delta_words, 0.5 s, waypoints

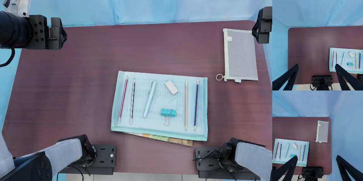R 280 392 268, 1 89 46, 100 0 -2, 95. L -259 390 283, 2 88 47, 100 1 -6, 95. Camera 710, -8 94 33, 100 9 0

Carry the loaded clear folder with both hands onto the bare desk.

R left 3 down 43 near 18 tipnear 4 ccw 1 tipleft 7 close 14 L right 16 down 40 away 1 tipnear 3 cw 2 tipright 7 close 14
